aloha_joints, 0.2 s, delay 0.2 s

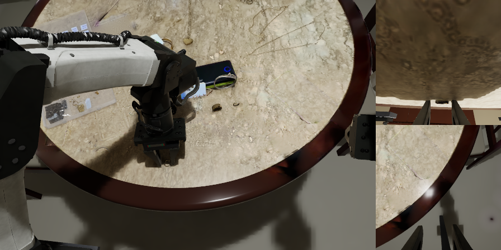R joints 14 63 44 -42 7 12, 265 -266 125, 49 -1 -87, 0 -100 1, 35. L joints -34 122 82 -69 18 -41, 227 95 14, -43 -7 -90, 18 -98 -1, 25. Camera 42 -13 568, 44 11 -89, 10 -99 -7
[-0.595, 2.137, 1.430, -1.208, 0.307, -0.719, 0.27, 0.245, 1.104, 0.769, -0.735, 0.130, 0.206, 0.38]

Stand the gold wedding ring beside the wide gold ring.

[-0.597, 2.133, 1.422, -1.196, 0.304, -0.725, 0.15, 0.245, 1.104, 0.769, -0.735, 0.129, 0.206, 0.39]
